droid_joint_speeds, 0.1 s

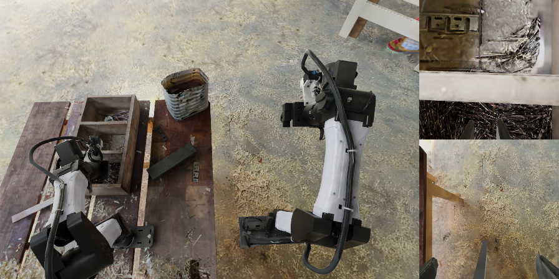R joints -14 78 99 -83 -6 -11, 279 -308 301, 48 0 -88, -2 -100 -1, 92. L joints 28 65 34 -33 10 27, 238 355 61, 46 5 -89, 0 -100 -5, 19. Camera -90 -29 866, 47 -2 -88, -4 -100 0

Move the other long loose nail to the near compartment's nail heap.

[0.00, 0.00, 0.00, 0.00, 0.00, 0.00, 0.00, -0.07, 0.13, 0.01, -0.03, -0.03, -0.05, 0.80]
